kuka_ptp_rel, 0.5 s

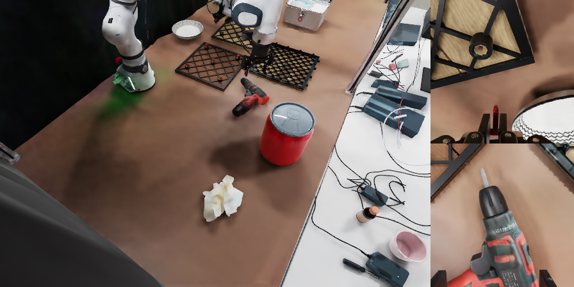R joints 30 19 -8 -114 1 130 -115, 544 -292 137, -4 -2 -100, 67 74 -4, 87. L joints -48 20 -17 -121 -23 112 -34, 106 77 106, -58 18 -79, -29 -96 0, 11. Camera 852 -1149 859, -30 48 -83, 85 52 0

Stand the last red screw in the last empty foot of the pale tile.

R: PTP_REL {A1 -10.73, A2 11.33, A3 7.01, A4 15.12, A5 6.08, A6 -11.00, A7 -20.14}
R: GRIP(87.6)
L: PTP_REL {A1 5.86, A2 16.44, A3 1.27, A4 13.64, A5 -2.17, A6 -12.49, A7 3.06}
L: GRIP(0.2)
